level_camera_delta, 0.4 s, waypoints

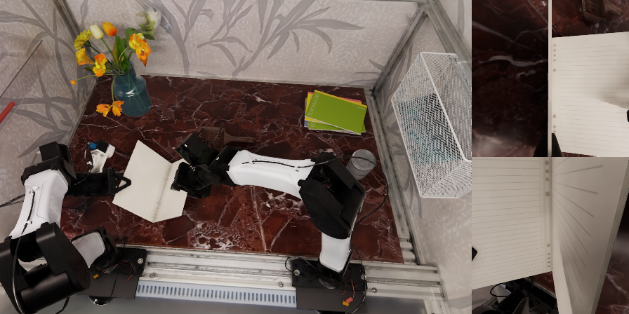R -146 750 360, -60 79 8, 78 61 -12, 38. L -299 748 376, 57 72 40, 81 -57 -13, 2. Camera 860, 2 85 53, 100 -2 0

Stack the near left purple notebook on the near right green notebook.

R502502499500500498462 L500500500501500501498
